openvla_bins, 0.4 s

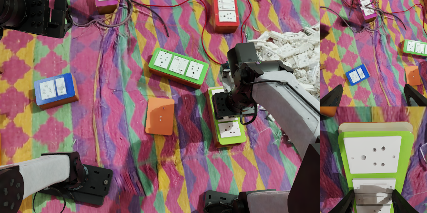R 193 17 684, -1 31 95, 99 -11 4, 58. L -226 -172 464, 9 -18 98, 98 18 -5, 94. Camera 704, 0 -33 -94

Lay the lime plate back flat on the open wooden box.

128 128 129 128 128 128 136 128 128 128 128 128 128 255
